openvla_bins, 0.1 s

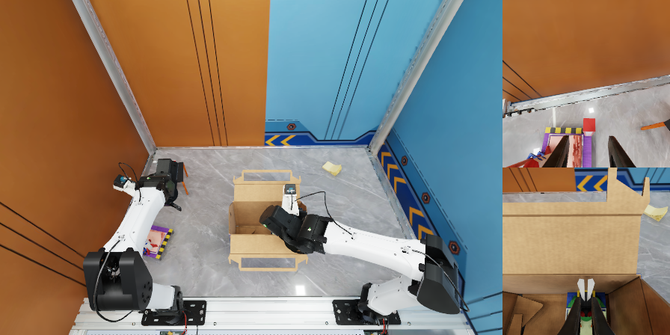R 116 142 782, 1 -23 97, 100 0 -2, 12. L -387 121 783, -78 25 57, 23 -74 63, 38. Camera 875, -1 -65 -76

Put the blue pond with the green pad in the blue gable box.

128 130 130 128 128 128 0 128 128 128 128 128 128 104
